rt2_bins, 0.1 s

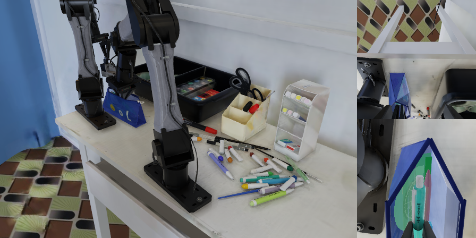R 85 179 64, -5 29 -96, 99 14 0, 11. L 121 392 148, 2 -31 -95, 99 11 -1, 60. Camera -363 -685 530, 55 67 -50, 77 -63 0

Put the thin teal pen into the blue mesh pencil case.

0 130 129 128 129 126 128 185 128 128 128 128 128 128 88
